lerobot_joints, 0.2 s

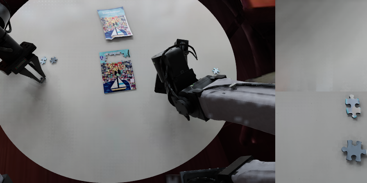R joints 28 87 32 0 26 32, 314 -163 16, 63 -16 -76, -22 -98 2, 18. L joints 8 128 94 -77 20 -42, 338 237 17, -30 -38 -88, 80 -60 -2, 18. Camera 49 -6 545, 38 -8 -92, -9 -99 5
{"right_j1.pos": 27.6, "right_j2.pos": 87.2, "right_j3.pos": 31.7, "right_j4.pos": -0.4, "right_j5.pos": 26.1, "right_j6.pos": 31.6, "right_grip.pos": 20, "left_j1.pos": 7.6, "left_j2.pos": 127.8, "left_j3.pos": 94.4, "left_j4.pos": -77.3, "left_j5.pos": 20.2, "left_j6.pos": -42.5, "left_grip.pos": 20}

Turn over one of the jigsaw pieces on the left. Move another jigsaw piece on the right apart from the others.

{"right_j1.pos": 27.6, "right_j2.pos": 87.2, "right_j3.pos": 31.7, "right_j4.pos": -0.4, "right_j5.pos": 26.1, "right_j6.pos": 31.6, "right_grip.pos": 17, "left_j1.pos": 7.9, "left_j2.pos": 128.1, "left_j3.pos": 95.6, "left_j4.pos": -76.6, "left_j5.pos": 19.7, "left_j6.pos": -44.0, "left_grip.pos": 17}
